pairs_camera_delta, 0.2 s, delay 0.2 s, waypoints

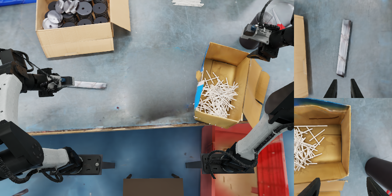R 409 -195 757, -33 2 95, 30 -95 12, 69. L -334 -57 781, 41 -3 91, 6 100 1, 20. Camera 849, -1 -33 -94

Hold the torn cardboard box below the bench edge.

done
